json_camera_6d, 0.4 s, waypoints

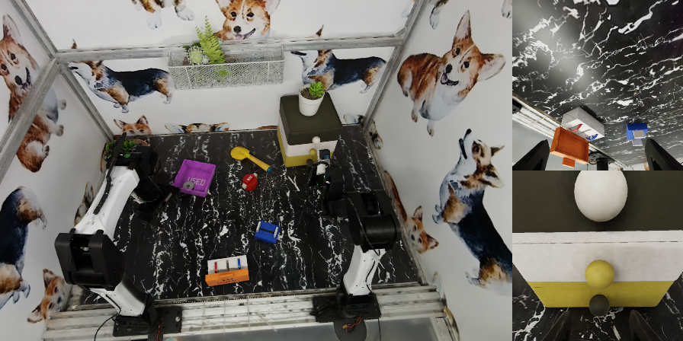R 228 -27 1055, -13 -63 76, 99 -12 7, 51. L -274 137 864, 26 63 73, 44 -75 50, 86. Camera 954, -1 -56 -83
{"right": {"position": [0.228, -0.027, 1.055], "rotation": [-0.049, -0.764, -0.643, 0.990, -0.123, 0.072], "gripper": 0.051}, "left": {"position": [-0.274, 0.137, 0.864], "rotation": [-0.861, -0.192, 0.470, 0.438, -0.750, 0.496], "gripper": 0.086}}

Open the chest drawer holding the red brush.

{"right": {"position": [0.229, -0.029, 1.048], "rotation": [-0.048, -0.767, -0.639, 0.990, -0.123, 0.073], "gripper": 0.050}, "left": {"position": [-0.274, 0.137, 0.863], "rotation": [-0.861, -0.193, 0.470, 0.438, -0.751, 0.494], "gripper": 0.087}}
